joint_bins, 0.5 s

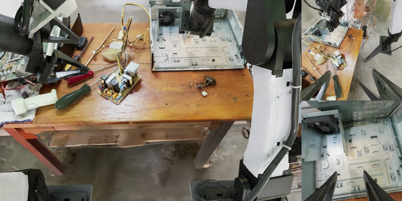R joints 8 124 97 -30 8 12, 542 -177 84, 55 -5 -83, -11 -99 -1, 57. L joints 9 74 69 -74 54 75, 249 129 251, 24 -78 -58, -95 -31 2, 91. Camera -82 0 548, 58 -4 -81, -4 -100 2

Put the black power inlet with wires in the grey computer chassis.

134 101 88 118 148 174 163 128 128 128 128 128 128 255
